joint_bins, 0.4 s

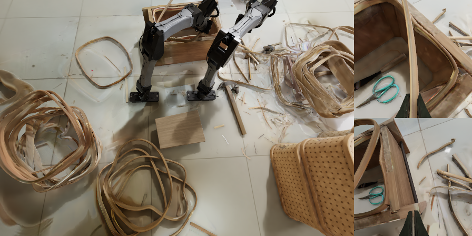R joints -45 89 89 -59 -34 -22, 326 -392 272, 69 10 -71, -13 -96 -25, 4. L joints -53 116 112 -46 -14 -16, 357 -208 234, 57 -36 -74, -53 -85 1, 10. Camera -414 5 898, 28 -3 -96, -4 -100 2

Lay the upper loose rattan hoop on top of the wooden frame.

128 128 128 128 128 128 12 128 127 122 133 129 128 0
